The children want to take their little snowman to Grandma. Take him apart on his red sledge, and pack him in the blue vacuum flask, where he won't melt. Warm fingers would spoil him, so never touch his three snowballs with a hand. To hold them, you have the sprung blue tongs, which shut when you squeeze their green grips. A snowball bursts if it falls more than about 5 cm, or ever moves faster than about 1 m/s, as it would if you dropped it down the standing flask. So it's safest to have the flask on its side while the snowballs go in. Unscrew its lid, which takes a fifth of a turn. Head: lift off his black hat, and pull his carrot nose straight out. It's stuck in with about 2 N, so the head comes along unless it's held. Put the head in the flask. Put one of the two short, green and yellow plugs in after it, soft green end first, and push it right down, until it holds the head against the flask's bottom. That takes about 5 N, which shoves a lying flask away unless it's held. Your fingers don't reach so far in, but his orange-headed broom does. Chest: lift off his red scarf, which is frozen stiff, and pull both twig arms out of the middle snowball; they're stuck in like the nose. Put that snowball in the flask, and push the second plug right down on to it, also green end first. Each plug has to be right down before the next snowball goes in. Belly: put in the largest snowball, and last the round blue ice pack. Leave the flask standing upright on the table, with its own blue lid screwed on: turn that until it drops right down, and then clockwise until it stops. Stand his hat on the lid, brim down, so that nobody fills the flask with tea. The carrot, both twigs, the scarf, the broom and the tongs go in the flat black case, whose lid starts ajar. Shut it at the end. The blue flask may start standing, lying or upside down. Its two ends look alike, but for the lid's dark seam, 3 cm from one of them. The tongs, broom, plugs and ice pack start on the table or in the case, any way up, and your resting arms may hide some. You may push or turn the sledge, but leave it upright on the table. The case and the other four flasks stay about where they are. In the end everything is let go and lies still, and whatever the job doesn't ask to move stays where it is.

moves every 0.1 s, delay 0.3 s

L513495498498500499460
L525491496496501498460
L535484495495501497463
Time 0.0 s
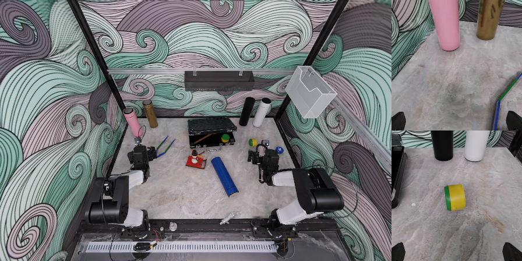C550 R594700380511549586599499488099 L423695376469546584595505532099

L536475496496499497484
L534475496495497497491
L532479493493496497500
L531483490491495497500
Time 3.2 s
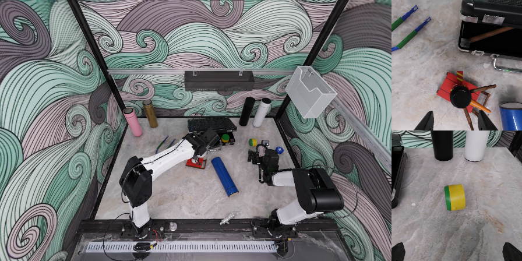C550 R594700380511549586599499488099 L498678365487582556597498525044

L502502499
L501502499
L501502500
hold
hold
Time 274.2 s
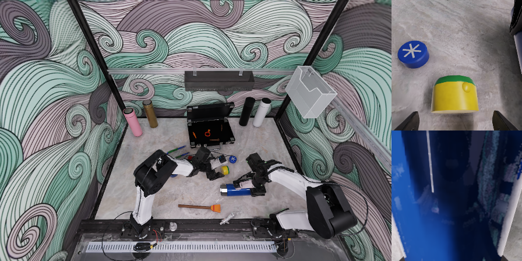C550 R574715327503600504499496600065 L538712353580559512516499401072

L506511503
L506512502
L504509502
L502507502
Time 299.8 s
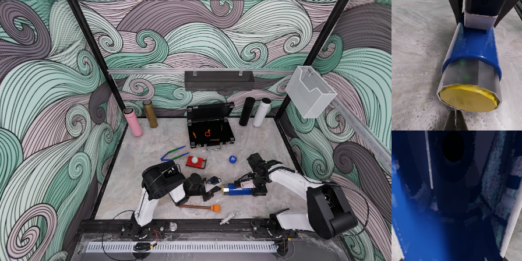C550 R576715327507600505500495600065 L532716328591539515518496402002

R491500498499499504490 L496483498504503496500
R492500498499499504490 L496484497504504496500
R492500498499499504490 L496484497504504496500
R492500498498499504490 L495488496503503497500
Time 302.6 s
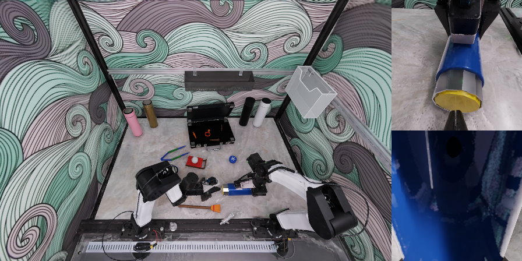C550 R576715327507600505500495600065 L532711325593534511512499401002

R493500498499499504490 L508513501496497504500
R493500498499499504490 L508513501497497504500
R493500498498499503490 L509512502497498503500
R493500498498499503490 L509512501497498503500
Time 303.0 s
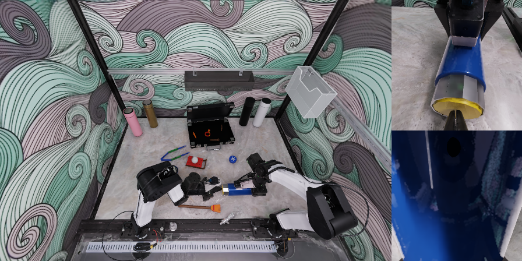C550 R576715327507600505500495600065 L534711325593535511513498401002

R493500498499499504490 L511512501498498503500
R492500498499499504490 L511511500498498503500
R492500498499499504490 L512511500498498502500
R492500498499499504490 L514509501
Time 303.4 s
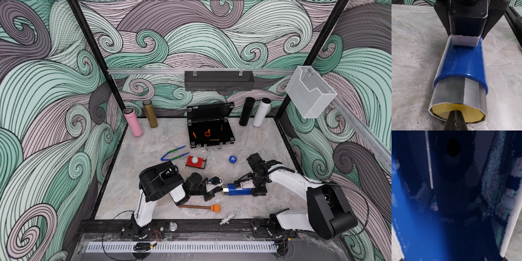C550 R576715327507600505500495600065 L535712326593536512513498401002

R492500498499499504490 L513507502499499500500
R492500498499499504490 L513504502500499499500
R493500498499499503490 L513503502
R493500498499499503490 L508501501501500499500
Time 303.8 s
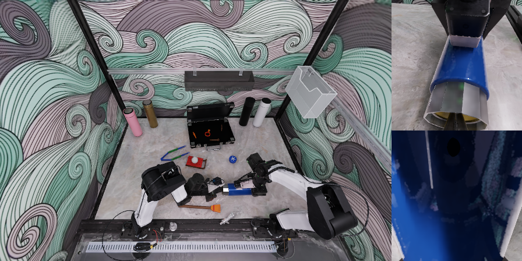C550 R576715327507600505500495600065 L537713326592536512514498401002

R493500498498499504490 L503499500
R493500498499499504490 L500498499501502499500
R492500498499499504490 L501499499
R492500498499499504490 L501499497
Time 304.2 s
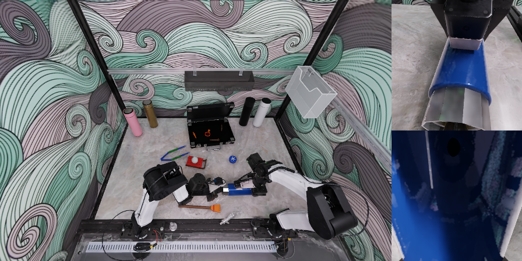C550 R576715327507600505500495600065 L538713326593536512513498401002

R493500498499499504490 L501499497
R493500498498499503490 L501499498
R493500498499499503490 L501499498
R492500498499499504490 L501499498
R492500498499499504490 L501499498
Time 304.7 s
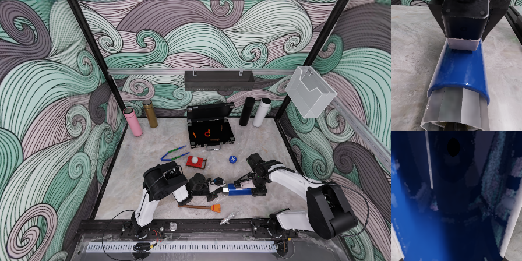C550 R576715327507600505500495600065 L538713326593535511512498401002

R492500498499499504490
R493500498499499504490
R493500498499499504490
R492500498498499504490 L489499500501500499530
R493500497498499503490 L476498501502500498530
R493500498499499503490 L466498500499500502517
R493500498499500503490 L465494497497500504500
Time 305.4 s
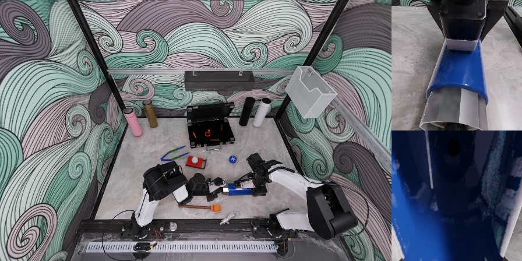C550 R576715327507600505499495600065 L538713325593535510511499401015

R493500499499500504490 L467486495499502505500
R493500498499500504490 L465490492499503508500
R493500498499500503490 L461500488498504512500
R493500498499500503490 L458509485497504515500
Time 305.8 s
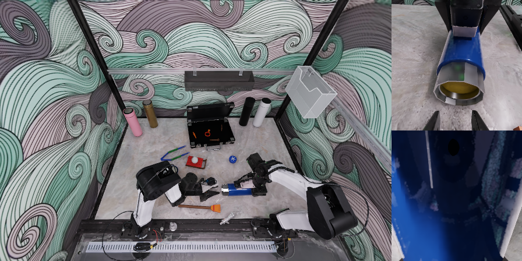C550 R576715327507600505499495600065 L528709325593534511512499401032

R493500498499500503490 L457516482496505518500
R493500498499500503490 L456520481495505519500
R493500498499500503490 L455522479494505521500
R493500499499500504490 L452525475492506522500
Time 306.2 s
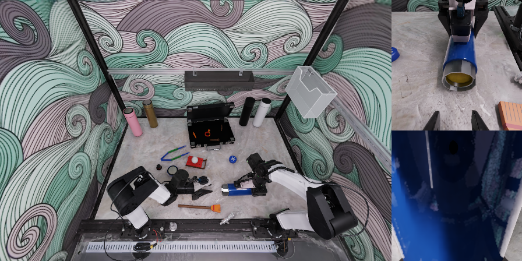C550 R576715327507600505499495600065 L517703323592539510509505401032

R493500499499500504490 L451527472491507523500
R493500498499500503490 L449529470490507523500
R493500498499500503490 L449527468490508523500
R493500498499500503490 L452523469490508522500
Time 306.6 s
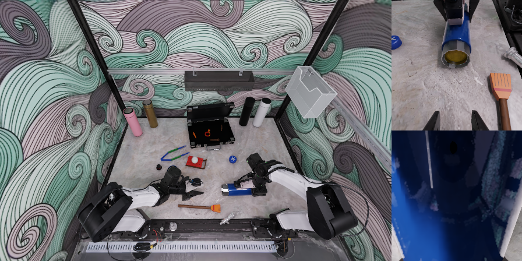C550 R576715327507600505499495600065 L505702321586549509505508400032

R493500498499500503490 L465517473491507517500
R493500498499500503490 L470512475492506514500
R493500498499500503490 L473509477492506512500
R493500498499500503490 L473506481493504511500
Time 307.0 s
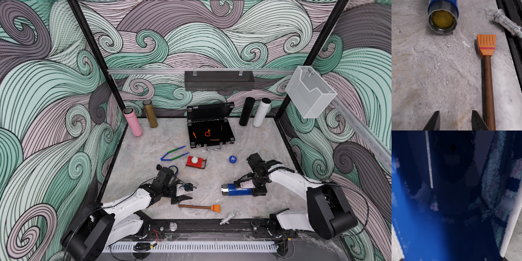C550 R575715327507600505499495600065 L492707316577564504500506400032

R493500499499500504490 L477504483493504510500
R493500499499500503490 L483503485494504508500
R493500499499500503490 L486503486494503507500
R493500498499500503490 L487502488494502507500
